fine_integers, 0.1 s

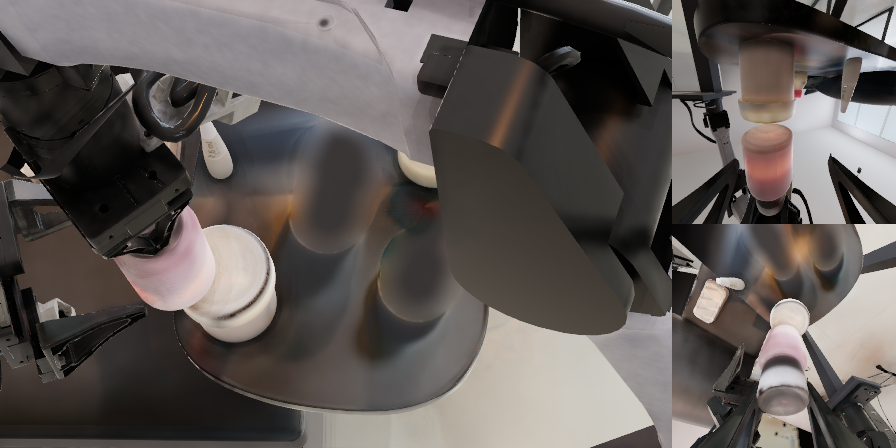R 274 77 814, -2 -2 -100, -94 -35 2, 44. L 291 111 727, 3 -98 -17, 100 4 -3, 90. Camera -5 9 1328, 40 -9 -91, -32 -95 -5
27352,7700,81428,25582,-17824,-111,4394,29119,11067,72682,12889,13759,-11205,9041

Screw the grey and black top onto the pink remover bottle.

27021,6765,83156,25664,-17860,-42,3942,30161,13945,72989,12266,14201,-10397,9180
